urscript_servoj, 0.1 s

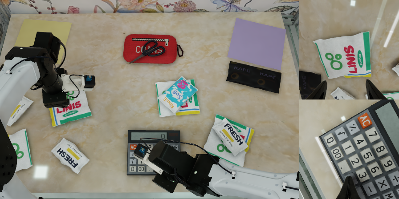R joints 62 87 39 -15 0 0, 151 -18 35, 21 40 -89, 88 -47 0, 0. L joints -5 107 82 -61 0 76, 366 277 96, 10 -1 -100, -98 -16 -9, 60. Camera -8 1 864, 42 1 -91, 0 -100 -1
servoj([1.0856, 1.5176, 0.6782, -0.2603, -0.0008, 0.0039]) # right
rq_move(255) # right
servoj([-0.0808, 1.8654, 1.4370, -1.0562, 0.0023, 1.3260]) # left
rq_move(88) # left

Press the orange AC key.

servoj([1.0801, 1.3582, 0.6863, -0.2885, -0.0009, 0.0049]) # right
rq_move(87) # left
